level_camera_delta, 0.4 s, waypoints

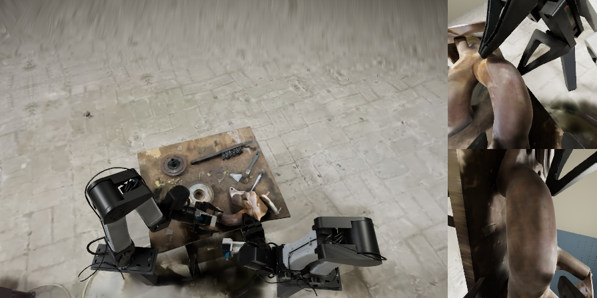R 97 929 331, -28 37 89, -18 -93 33, 64. L -5 939 338, 92 39 -6, -22 37 -90, 66. Camera 977, 1 82 57, 100 -2 0

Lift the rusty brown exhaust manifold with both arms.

R486502511499497504499 L520500510501495499499
